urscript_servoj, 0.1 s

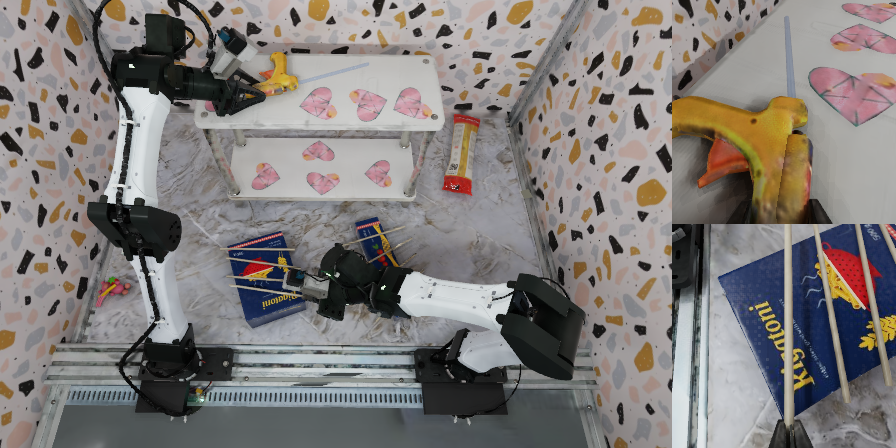R joints 63 80 40 -6 -13 -14, 132 37 103, 10 69 -71, 99 -14 1, 4. L joints -4 124 146 -71 51 42, 481 138 360, 35 -81 -47, -92 -40 1, 33. Camera -125 -13 946, 46 -1 -89, 0 -100 1
servoj([1.0936, 1.4041, 0.6919, -0.1128, -0.2318, -0.2436]) # right
rq_move(245) # right
servoj([-0.0708, 2.1674, 2.5421, -1.2359, 0.8921, 0.7337]) # left
rq_move(166) # left

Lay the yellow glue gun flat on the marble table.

servoj([1.0916, 1.4102, 0.7141, -0.1534, -0.2361, -0.2426]) # right
rq_move(255) # right
servoj([-0.0726, 2.1513, 2.5531, -1.2617, 0.8815, 0.7110]) # left
rq_move(255) # left
